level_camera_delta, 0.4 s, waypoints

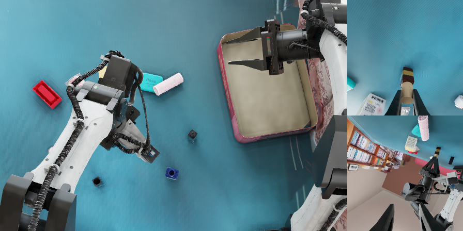R 118 854 329, -93 38 2, 11 33 -94, 35. L -124 998 203, -1 100 1, -63 0 -77, 16. Camera 1058, 0 97 23, 100 0 0

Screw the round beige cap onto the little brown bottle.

R500500500500500500501 L503490497499505499484
